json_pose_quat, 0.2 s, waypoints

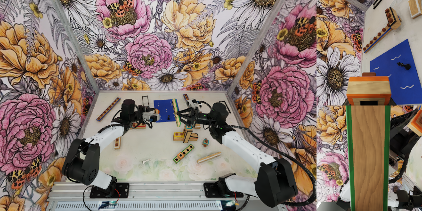R 281 -55 302, 18 98 -2, 2 -2 -100, 31. L 379 70 206, 51 -79 -33, -58 -4 -81, 30. Camera -124 54 866, 64 -1 -77, -1 -100 1
{"right": {"position": [0.281, -0.055, 0.302], "rotation": [0.697, -0.711, 0.058, -0.071], "gripper": 0.031}, "left": {"position": [0.379, 0.070, 0.206], "rotation": [0.009, -0.429, 0.694, -0.579], "gripper": 0.030}}

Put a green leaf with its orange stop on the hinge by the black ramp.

{"right": {"position": [0.276, -0.053, 0.307], "rotation": [0.700, -0.709, 0.040, -0.069], "gripper": 0.000}, "left": {"position": [0.368, 0.040, 0.286], "rotation": [0.098, -0.238, 0.699, -0.667], "gripper": 0.000}}
